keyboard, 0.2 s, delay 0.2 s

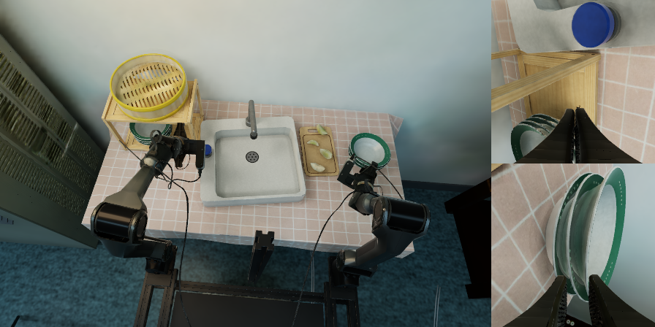R 451 937 459, 39 52 76, 24 -86 46, 16. L -199 859 520, 4 83 56, -8 56 -82, 0. Camera 1024, 1 89 46, 100 -1 0

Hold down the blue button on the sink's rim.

R> d2 f2 w4
